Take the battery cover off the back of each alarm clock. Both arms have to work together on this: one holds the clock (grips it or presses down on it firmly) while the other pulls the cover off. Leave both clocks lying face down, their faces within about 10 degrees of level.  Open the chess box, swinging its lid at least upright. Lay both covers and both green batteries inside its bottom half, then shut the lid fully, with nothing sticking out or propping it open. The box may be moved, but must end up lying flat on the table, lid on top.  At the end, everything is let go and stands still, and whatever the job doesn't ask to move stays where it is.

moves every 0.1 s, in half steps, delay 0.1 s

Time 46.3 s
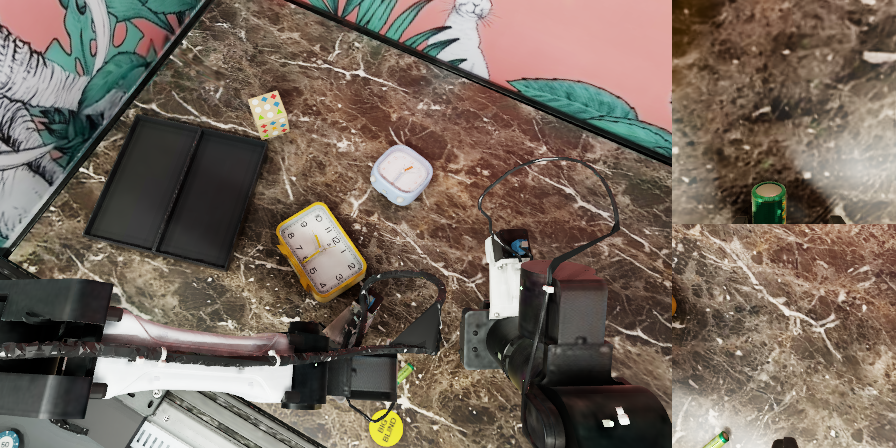C571 R544647275499588548600500503000 L498689264515597519580499440036

L492504503
L493504504
L493504504
L492504503
L492504503
L493504504
L493504504
L493504504
L492504503
L493504501
L493504501500500503469
L493504504500500503469
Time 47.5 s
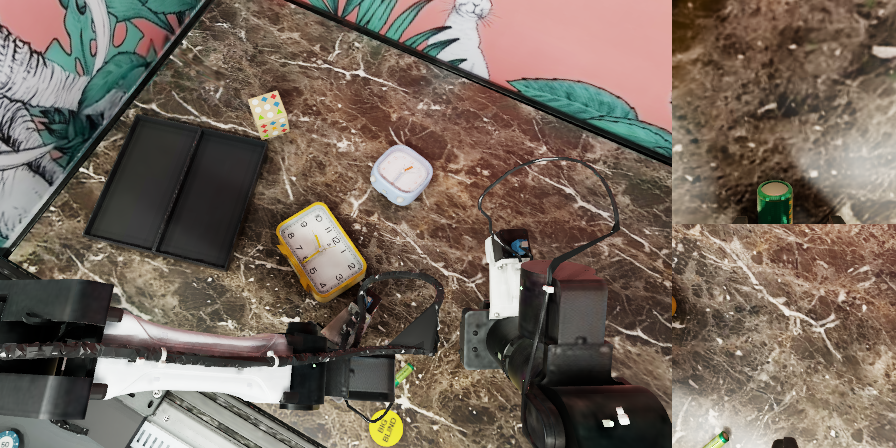C571 R544647275499588548600500503000 L497689264515597519580500440028

L493504501500500503485
L493504499500502503494
L493504499500502503494
L494504500500500503494
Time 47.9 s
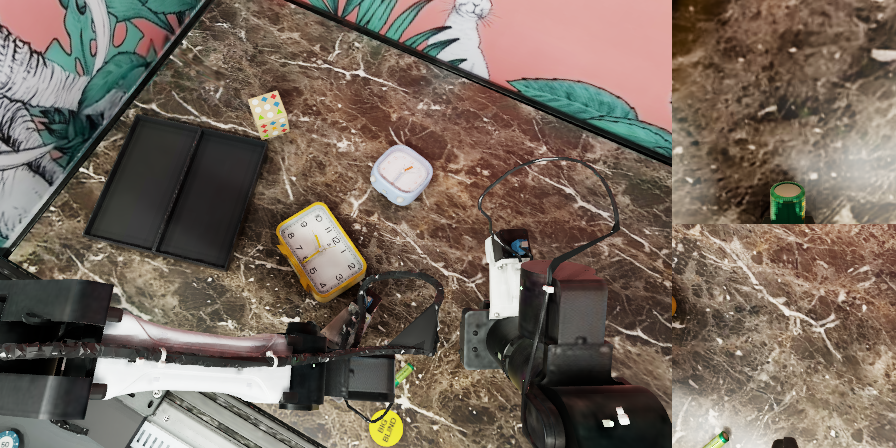C571 R544647275499588548600500503000 L497689264515597520580499440012

L494492500
L494480500
L496458501
L496436501
L475410531500494500490
L461388563499488493490
L440394590498476490490
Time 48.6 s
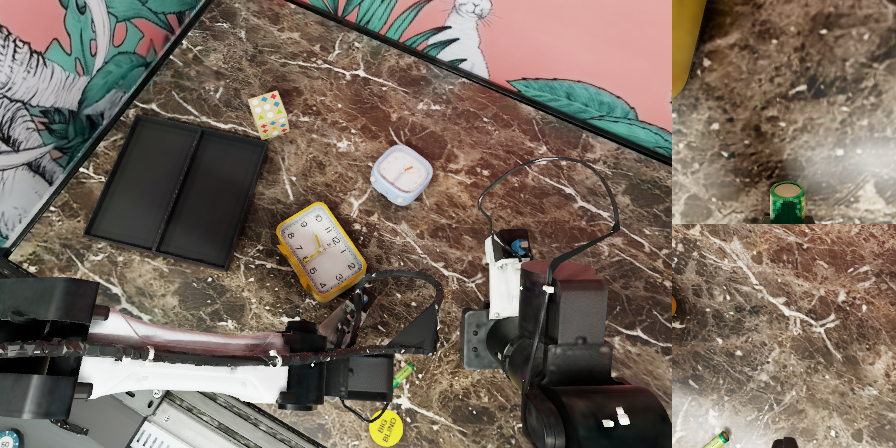C571 R544647275499588548600500503000 L493682267511597520581503442012

L422416605499466493490
L410450600499460499490
L412464596499456501490
L417466593499452499490
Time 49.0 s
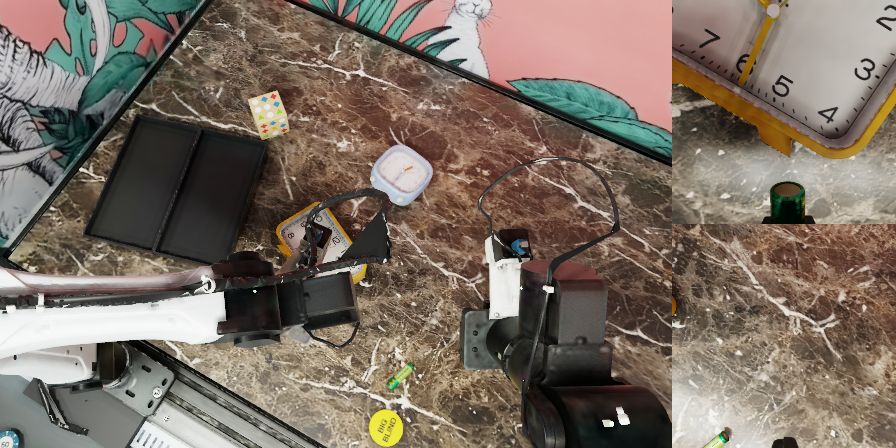C571 R544647275499588548600500503000 L481674283508597523591502460012

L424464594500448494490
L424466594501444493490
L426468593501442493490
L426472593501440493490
